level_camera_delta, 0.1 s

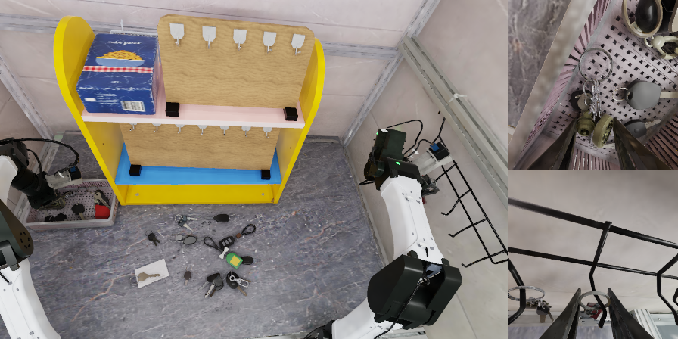R 540 544 384, 97 25 0, 6 -22 -97, 35. L -506 840 421, 15 98 10, 61 -1 -79, 46. Camera 861, 11 81 58, 99 -14 0

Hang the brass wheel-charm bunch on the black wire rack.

R500500500500500500490 L500500500500500500493
